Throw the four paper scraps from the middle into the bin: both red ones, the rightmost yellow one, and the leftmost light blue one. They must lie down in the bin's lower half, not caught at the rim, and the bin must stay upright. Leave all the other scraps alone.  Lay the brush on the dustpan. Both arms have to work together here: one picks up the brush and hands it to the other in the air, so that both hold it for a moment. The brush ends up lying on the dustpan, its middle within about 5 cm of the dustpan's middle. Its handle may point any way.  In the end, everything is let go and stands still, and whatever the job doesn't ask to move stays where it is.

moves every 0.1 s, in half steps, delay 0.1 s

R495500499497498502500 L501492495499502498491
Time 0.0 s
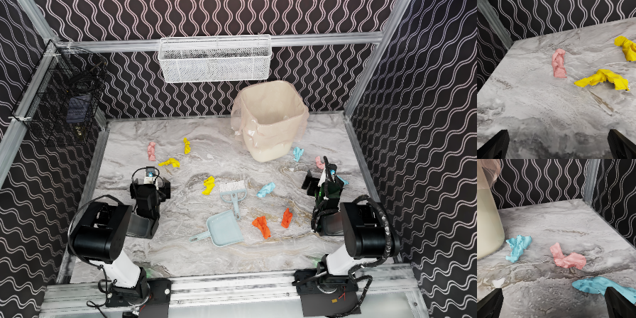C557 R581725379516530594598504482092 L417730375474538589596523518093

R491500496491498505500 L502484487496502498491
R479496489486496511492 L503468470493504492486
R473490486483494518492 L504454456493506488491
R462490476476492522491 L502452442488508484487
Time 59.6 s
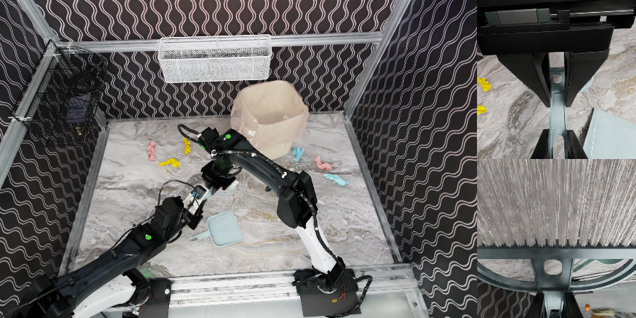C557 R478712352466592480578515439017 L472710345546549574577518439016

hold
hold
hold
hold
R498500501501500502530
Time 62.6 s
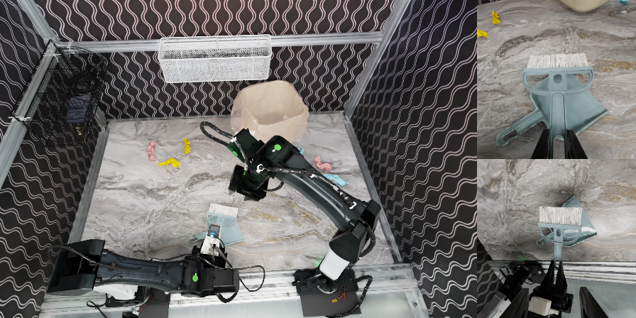C557 R501685335463593499591536477045 L483720314513557581598506481016

R497506502 L469540495519490512490
R498506501 L468544501517494513490
R498504501 L465532507516494514490
L466520506514496515490
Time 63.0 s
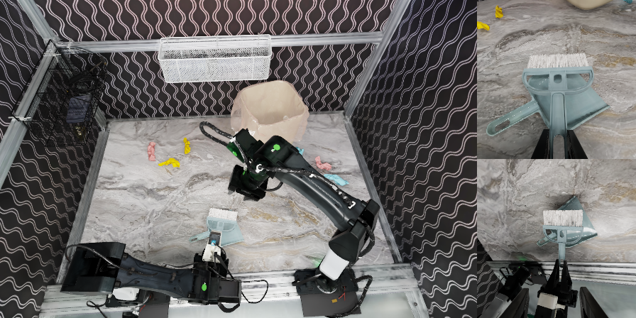C557 R501685335463593499591536477045 L483725312510554583599505485016

L471508506514498515490
L469506507513500518490
L469506507514500519490
L469506507514500519490
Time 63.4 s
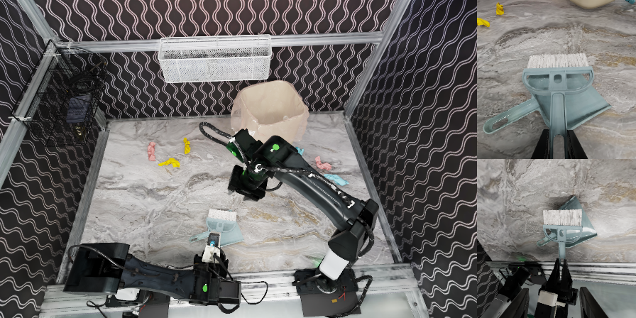C557 R500686335464593499591535477045 L483726312510554584599503486016

L472506508510500517490
L475504506508500514490
L484500505505500509490
L492500502503500505490
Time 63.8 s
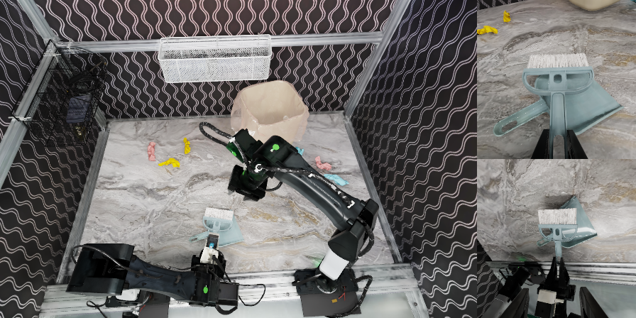C557 R500686335464593499591535477045 L480727312507550586599510487016

hold
hold
hold
hold
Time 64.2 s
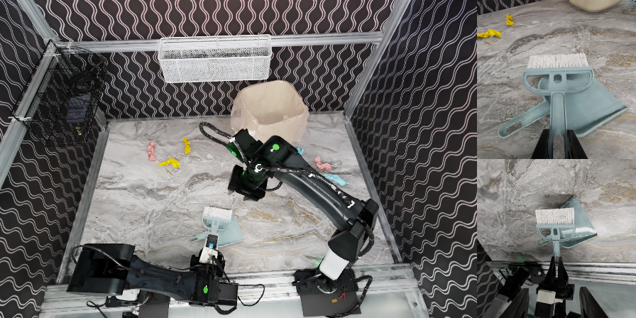C557 R500686335464593499591535477045 L480727313506549587598512487016

hold
L499512498
L496524498
L499532498
L503532498
L511522498498500492490
L513516499498500492490
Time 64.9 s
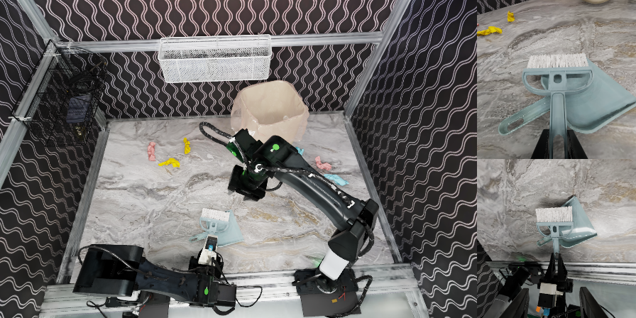C557 R500686335464593499591535477045 L478732313504549587598516487016

L513508499498500492530
L511506498498500492530
L509502499499500494522
L506502499
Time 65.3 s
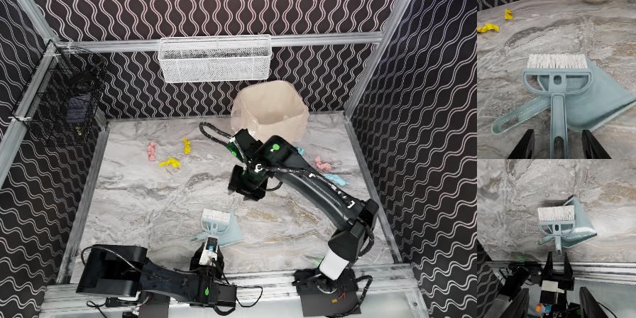C557 R500686335464593499591535477045 L478733313505549587598514487045

L506502499
L506502499
L505494492
L503486486
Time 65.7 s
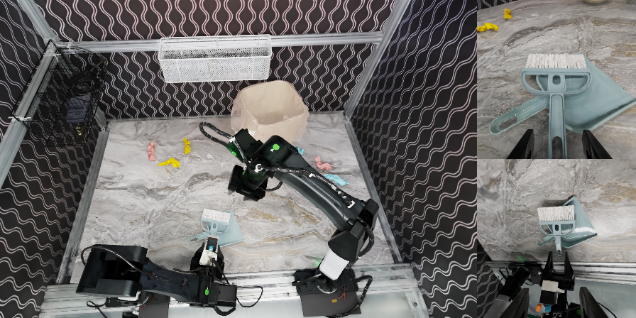C557 R500686335464593499591535477045 L479733313506549587598512487045

L503466475
L503446466
L502420464497498499516
L489404467498496501516
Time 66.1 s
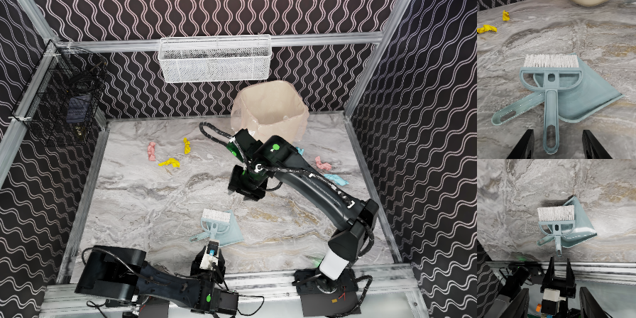C557 R500686335464593499591535477045 L481729308508549587598511485049

L480404475497494502524
L473410479497494507516
L468432486498494508524
L470450490496494509516
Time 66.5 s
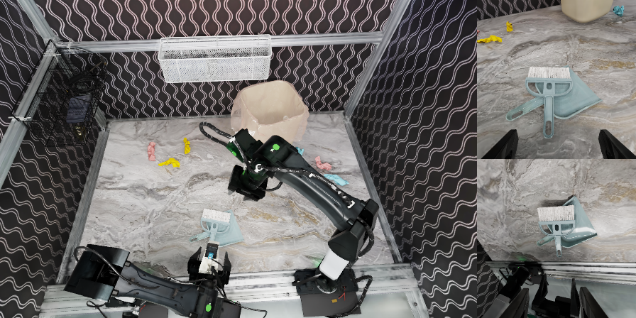C557 R500686335464593499591535477045 L482715304510548587599508485080

L474470495496496509508
L479480496495496508500
L485488498493496504500
L488490496492496502500
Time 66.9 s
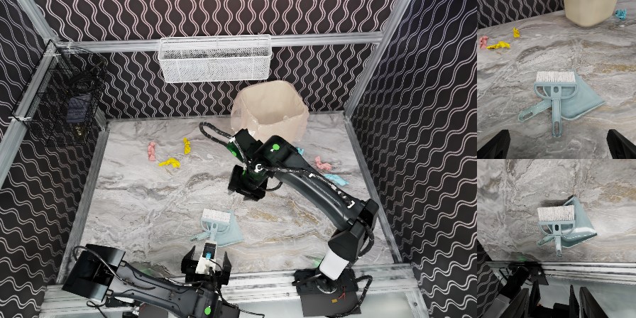C557 R500686335464593499591535477045 L480712303507547588598511486091

L491490496493498500500
L491490496493498500500
L493492497494498501500
L496496498
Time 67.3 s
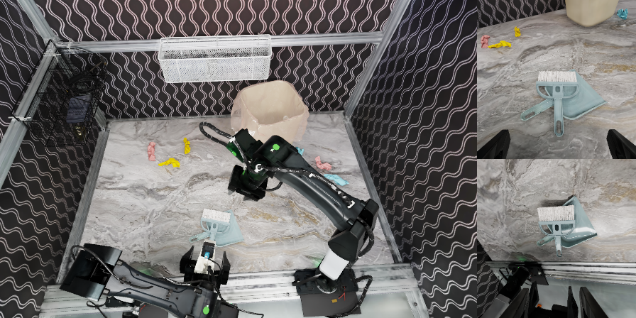C557 R500686335464593499591535477045 L479710303507548587598511486091

L496502498
L497504499
hold
hold
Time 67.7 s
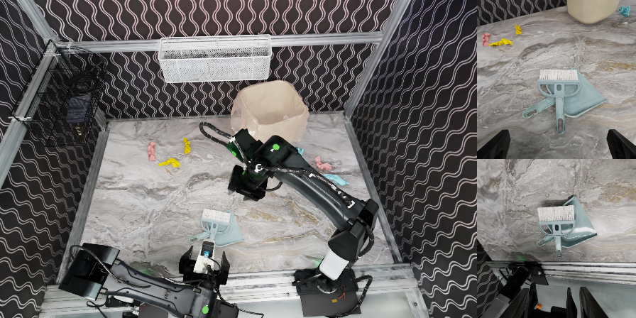C557 R500686335464593499591535477045 L479710303506550587598511487091

hold
hold
hold
hold
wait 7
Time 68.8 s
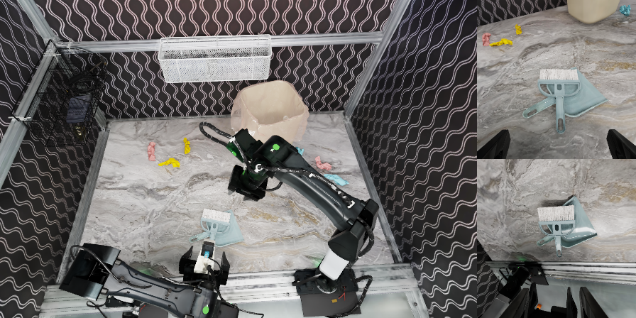C557 R500686335464593499591535477045 L479710303506550587598512487091

done
